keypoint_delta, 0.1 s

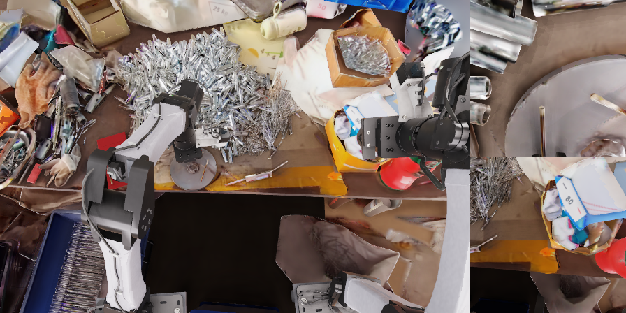R 278 525 263, -1 88 48, 100 -2 5, 92. L -127 816 350, 0 100 1, 24 1 -97, 11. Camera 841, 0 92 39, 100 0 0

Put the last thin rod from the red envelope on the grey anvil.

R500500500 L468449487512502519501494533
